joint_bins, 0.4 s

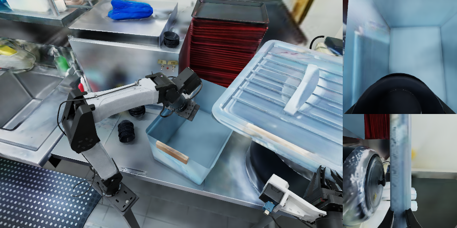R joints -55 43 59 -16 -77 -92, 224 -263 428, 93 37 0, -1 2 100, 15. L joints -18 86 78 -52 -13 -19, 366 150 205, 53 6 -84, 7 -100 -3, 77. Camera -94 -139 784, 53 41 -74, 61 -79 0

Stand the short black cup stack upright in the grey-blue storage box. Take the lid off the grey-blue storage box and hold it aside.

127 128 129 126 125 127 0 125 154 122 162 140 144 97
